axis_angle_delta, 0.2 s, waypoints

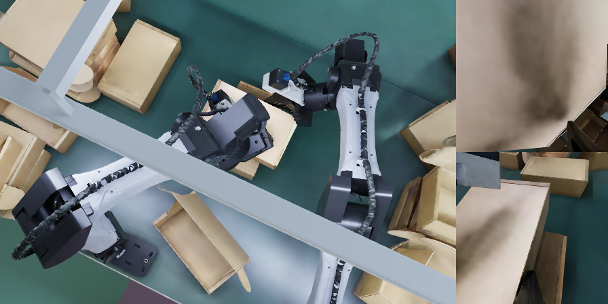R 407 49 108, -26 79 -55, 95 30 -2, 0. L 303 35 117, 35 -33 -88, 67 -57 48, 69. Camera 60 -22 1063, 22 10 -97, 43 -90 0

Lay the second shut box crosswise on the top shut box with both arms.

right position: -0.3 -1.1 -3.5; rotation: -0.67 0.73 -0.12 4.5; gripper: 0.0
left position: 0.7 2.0 -1.3; rotation: 0.76 -0.21 0.61 6.4; gripper: 6.8
